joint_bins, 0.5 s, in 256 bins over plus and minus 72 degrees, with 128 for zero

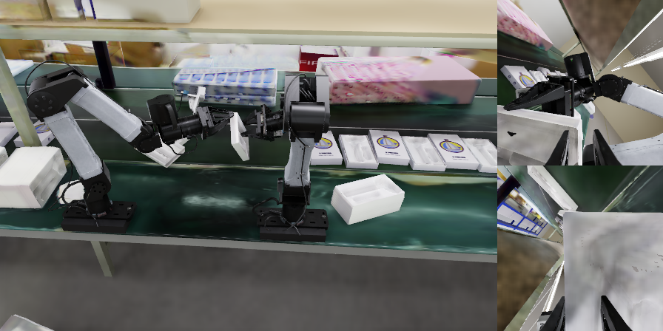R joints -1 71 40 -36 -67 73, 233 -126 165, 16 92 -37, -77 -11 -62, 34. L joints -64 79 26 58 3 -51, 173 -89 240, 39 -92 8, -60 -19 77, 25. Camera -703 -198 710, 80 5 -59, 6 -100 0

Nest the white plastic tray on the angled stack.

127 128 129 126 128 126 80 129 127 127 128 129 128 71
